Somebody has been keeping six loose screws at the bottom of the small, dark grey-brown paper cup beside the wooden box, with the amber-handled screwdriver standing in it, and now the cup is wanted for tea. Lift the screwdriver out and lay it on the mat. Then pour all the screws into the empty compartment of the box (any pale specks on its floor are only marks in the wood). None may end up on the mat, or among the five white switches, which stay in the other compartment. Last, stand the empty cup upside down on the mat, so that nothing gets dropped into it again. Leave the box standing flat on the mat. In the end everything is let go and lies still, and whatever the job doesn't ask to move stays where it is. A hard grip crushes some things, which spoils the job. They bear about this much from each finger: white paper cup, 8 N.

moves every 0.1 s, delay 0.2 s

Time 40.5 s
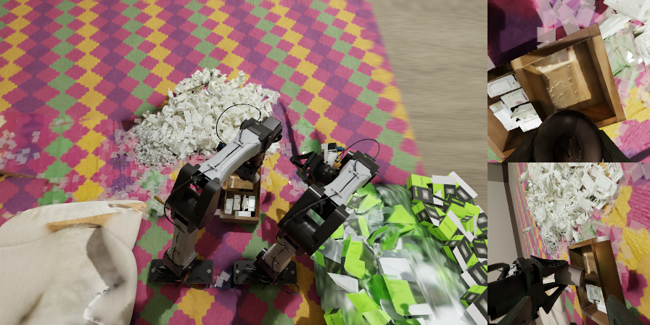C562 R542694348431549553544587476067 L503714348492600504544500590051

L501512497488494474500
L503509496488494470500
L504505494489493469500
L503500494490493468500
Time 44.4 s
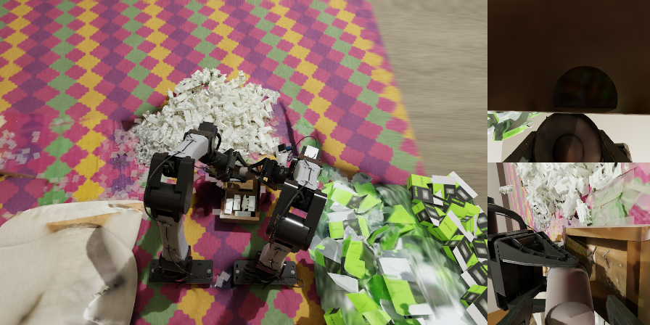C562 R510713350420550532550586490067 L506720348583554485518500598051

hold
R499500499499501501473
R499500499499500501473
R500501499499500500488
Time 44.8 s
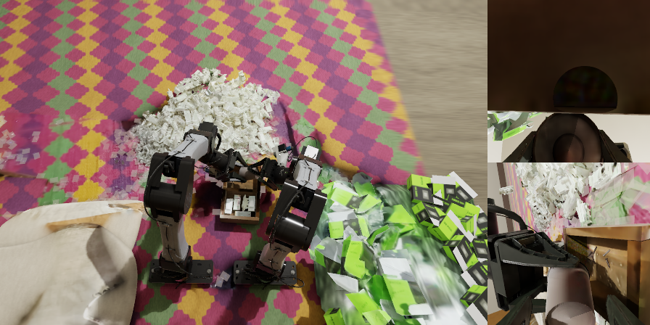C562 R510713350420550532549586490060 L506720348583554485518500598051

R500500499
hold
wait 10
L500500500500500500524
L500500500500500500524
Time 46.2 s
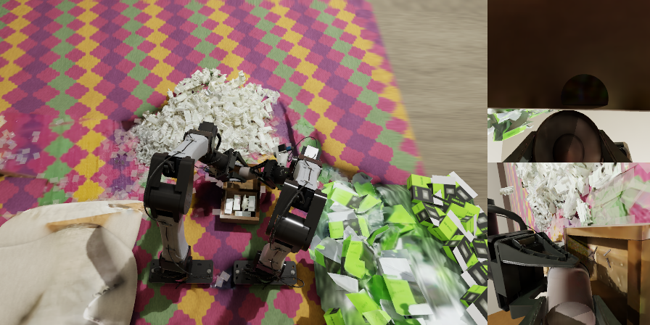C562 R510713350419550533549587489041 L506720348582554485518500598051

L500500500500500500512
hold
hold
hold
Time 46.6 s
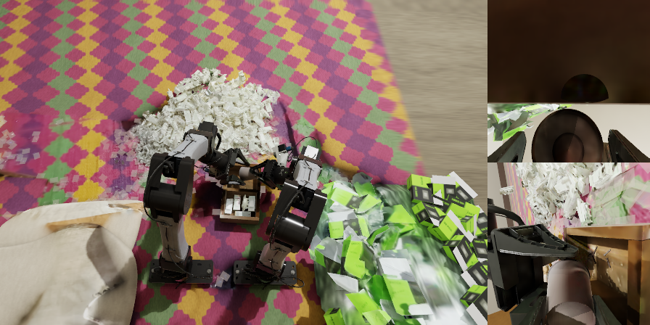C562 R510713350419550532549587489041 L506720348582555485518500598074

L496498501500500502500
L493496501500500504500
R500500500 L484489504502500509500
R499500500500500499500 L476481508504501513500
R497499501499500493500 L464472514509501521500
R495499501498500489500 L455469517512502527500
R493498501496501480500 L447469516516505530500
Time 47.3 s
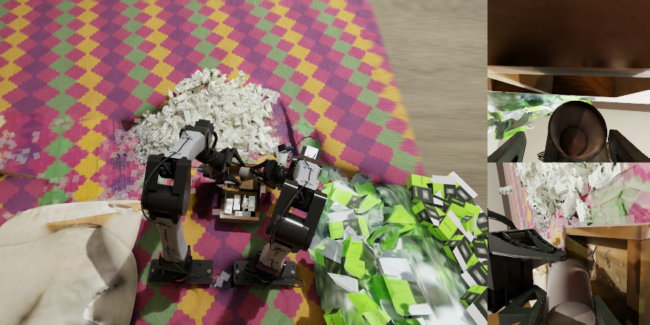C562 R509713349420551532550586490041 L500717347577562483517505598074

R493499503494503474500 L442471516518508531500
R494500505493504468500 L440475512522512528500
R497500508493506464500 L440476509525517525500
R500501510492507462500 L442476504526521521500
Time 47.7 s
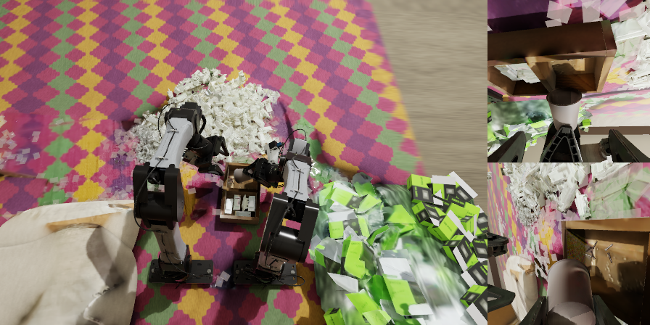C562 R504712348430566527567574491041 L484706351558581491519497598074

R502502509493508460500 L444475502527525519500
R505503511494509460500 L446474497526528519500
R506504511495509460500 L448474494525530519500
R513503513496509464500 L449474490523531521500
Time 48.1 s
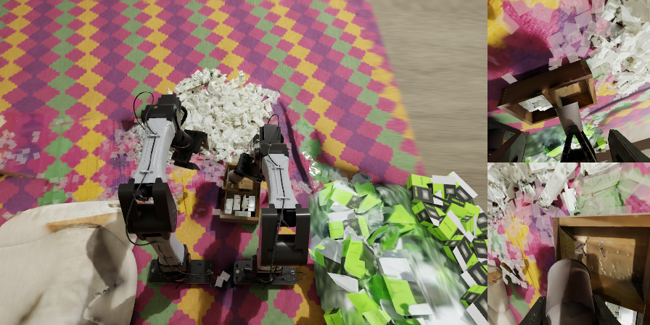C562 R498711348458589520589544489041 L466698353542591506537477590074

R518502513497509468500 L450475487521531523500
R533498514500508476500 L452476482517531525500
R543496514501507483500 L453477478515531527500
R559497511501505489500 L454478476512531528500
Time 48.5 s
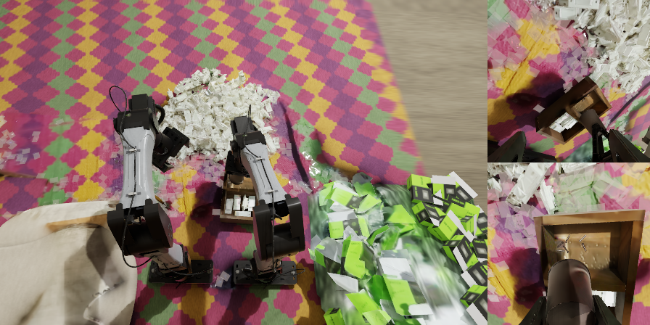C562 R499710348490598514598512486041 L450689350529594521562465570074

R572498511501503493500 L455479473509531529500
R573504508501500495500 L460483472505529528500
R566510505501498496500 L464485473503527527500
R551522504500496498500 L473490477500523523500
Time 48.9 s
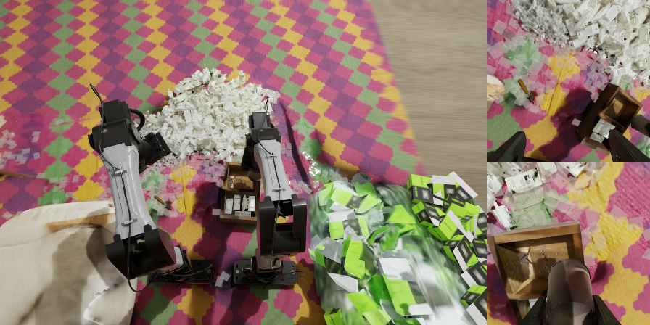C562 R517709351500599514598503478041 L435680344511594532585474546074

R539535500498496499500 L479494481498519519500
R524545497497496500500 L487500488497513512500
R514551495495497501500 L492503493496508507500
R506546493494498501500 L496505497496505504500
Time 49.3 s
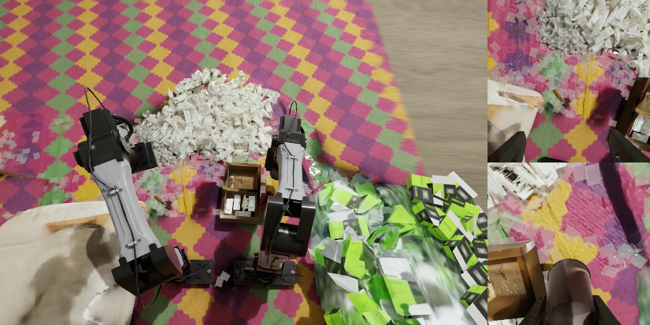C562 R534713353503598520598501479041 L427674337498593537596491527074

R504539494495499502500 L497504498496503502500
R504529495496500501500 L498504498497502501500
R504524495496501502500 L498504499497502501500
R503519495496502501500 L498504500
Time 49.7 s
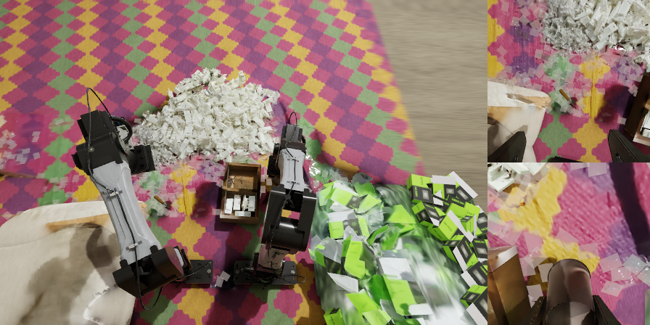C562 R535724353503598518598500483041 L426674336496593536597495523074

R503516495496502501500 L498503500
R503514495497502501500 L499503500
R503514496497502501500 L499502501
R503513496497502501500
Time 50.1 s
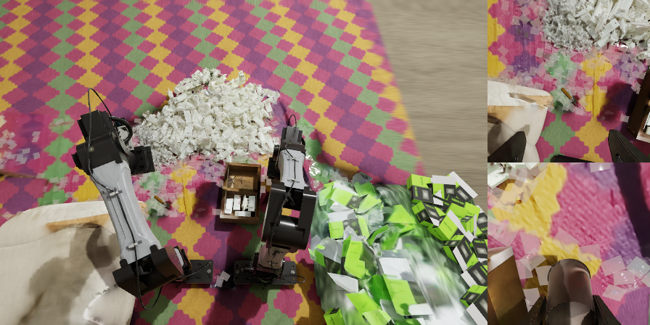C562 R535726353503598518599500483041 L426675336495594535598497522074

R503513496497502501500
R503511496497502501500
R502507497
R501502499
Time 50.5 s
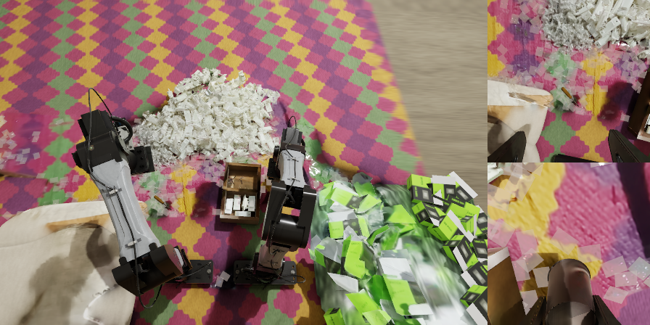C562 R536728352502599516598500483041 L425675336496594534598497521074

hold
hold
R500500500500500501529
R500500500500500500529
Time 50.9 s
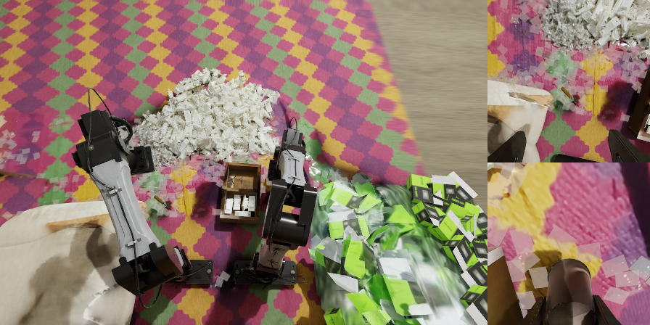C562 R536729351502599515598501482041 L425675336496594534598497522074

R500500500500500500514
hold
hold
hold
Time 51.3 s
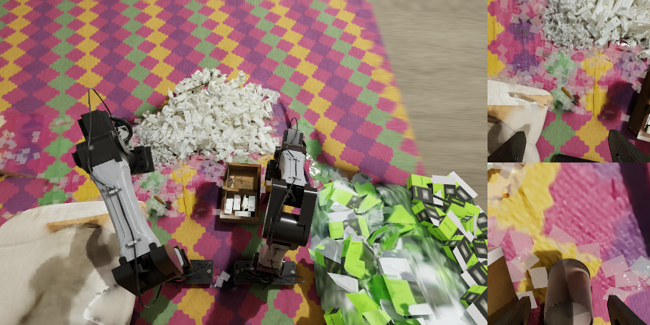C562 R536729351502599515598501482069 L425675336496594534598497522074

R500499500
R499497500
R499490500
R500482501
R500466503
R501449510504500499500
R502438514507500499500
R503434515509500498500
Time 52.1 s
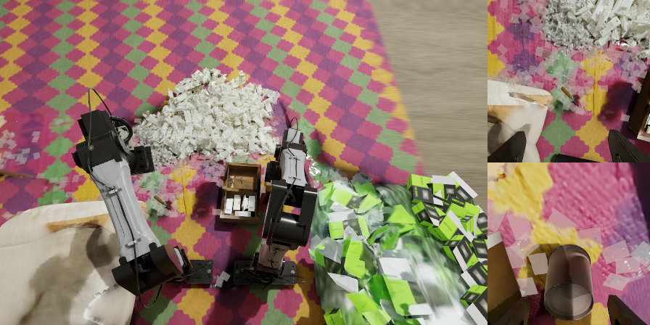C562 R536727348500600508598501482070 L425675336496594534598497522074

R502442513509500498500
R501451510508500499500
R501466507506500499500
R501475507506500499500
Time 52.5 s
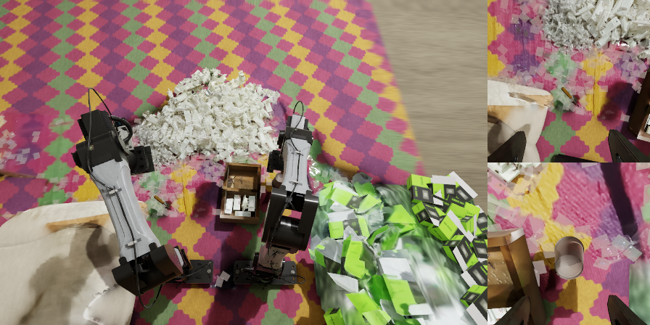C562 R536712350501600510598501482070 L425675336496594534598497522074

R501481506506500499500
R500482505506500499500
R500482505505500499500
R500482505505500499500
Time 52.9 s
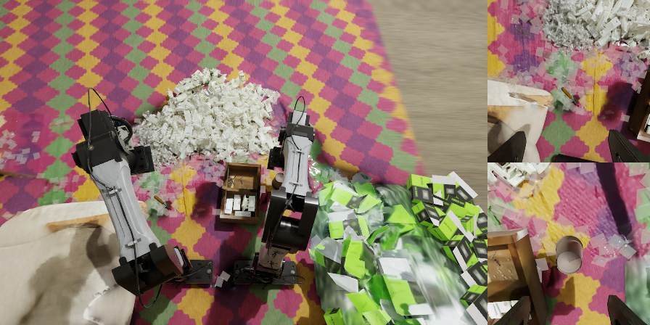C562 R536709351501599510598501482070 L425675336496594534598497522074

R500484504505500499500
R500490502504500499500
R500496501
hold
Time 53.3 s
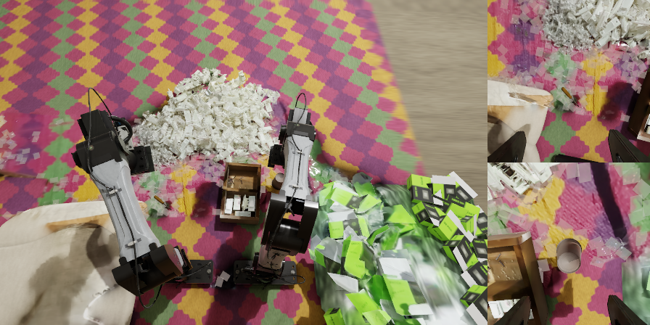C562 R536705352502599514598501482070 L425675336496594534598497522074

hold
hold
hold
hold
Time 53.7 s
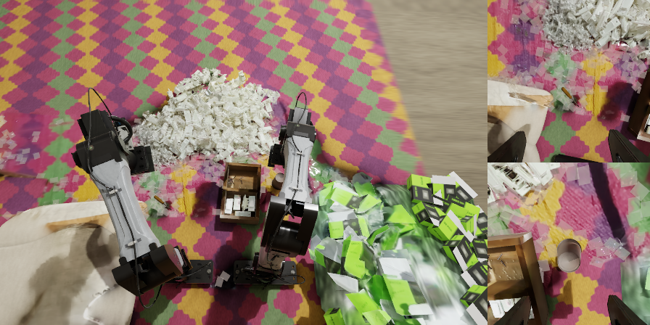C562 R536704352502599515598501482070 L425675336496594534598497522074

hold
hold
hold
hold
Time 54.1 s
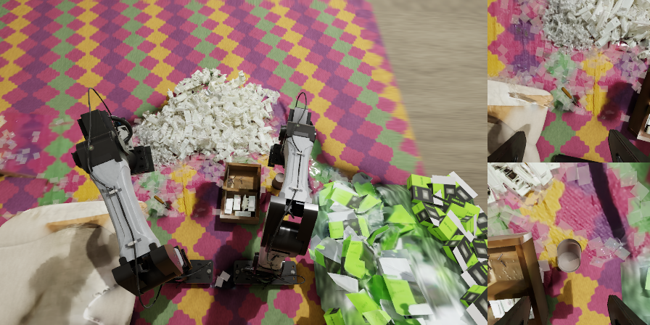C562 R536704352502599515598501481070 L425675336496594534598497522074

hold
hold
hold
hold
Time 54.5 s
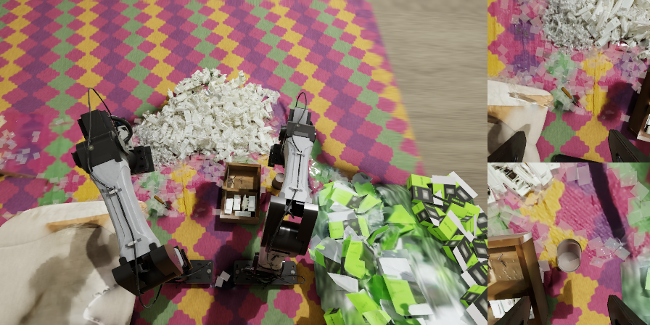C562 R536704352502599515598501481070 L425675336496594534598497522074

done
